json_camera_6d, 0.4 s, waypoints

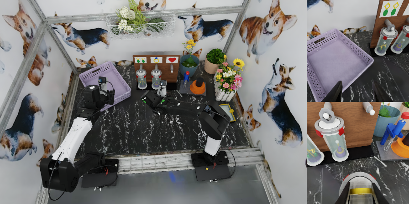R 58 -49 995, 19 -46 87, 98 15 -13, 30. L -241 -62 910, 16 -49 85, 99 13 -11, 46. Camera 977, -2 -52 -85
{"right": {"position": [0.058, -0.049, 0.995], "rotation": [0.073, -0.876, -0.477, 0.980, 0.152, -0.129], "gripper": 0.030}, "left": {"position": [-0.241, -0.062, 0.910], "rotation": [0.056, -0.860, -0.507, 0.986, 0.129, -0.109], "gripper": 0.046}}

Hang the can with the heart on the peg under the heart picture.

{"right": {"position": [0.058, -0.065, 0.969], "rotation": [0.073, -0.876, -0.477, 0.980, 0.152, -0.130], "gripper": 0.018}, "left": {"position": [-0.241, -0.062, 0.910], "rotation": [0.056, -0.860, -0.508, 0.986, 0.129, -0.109], "gripper": 0.047}}
